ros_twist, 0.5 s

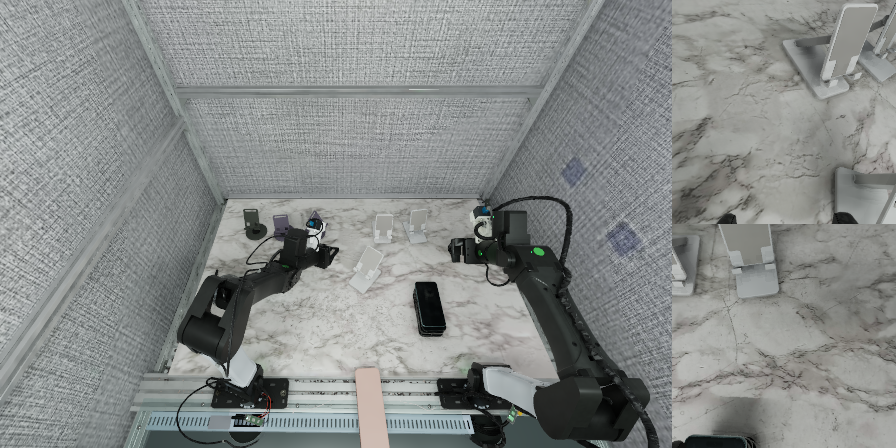R 324 -302 225, 65 2 -76, 3 -100 0, 98. L 398 94 115, 64 -59 -48, -48 -81 34, 44. Camera -127 67 876, 64 1 -77, 0 -100 -1

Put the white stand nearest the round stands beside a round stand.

right_twist: {linear: {x: 0.000, y: 0.000, z: 0.000}, angular: {x: 0.00, y: 0.00, z: 0.00}}
right_gripper: {position: 0.098}
left_twist: {linear: {x: -0.170, y: -0.142, z: 0.045}, angular: {x: 0.50, y: -0.18, z: -0.27}}
left_gripper: {position: 0.045}
